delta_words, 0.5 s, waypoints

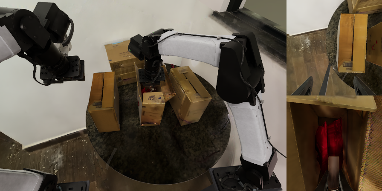R 34 477 459, 1 98 20, 100 -3 9, 18. L -239 344 364, -7 91 41, 99 1 14, 69. Camera 678, 0 76 65, 100 0 0

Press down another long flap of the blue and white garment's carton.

R left 2 down 44 away 5 tipaway 2 tipleft 1 close 13 L left 98 up 71 near 39 tipaway 1 cw 3 open 1
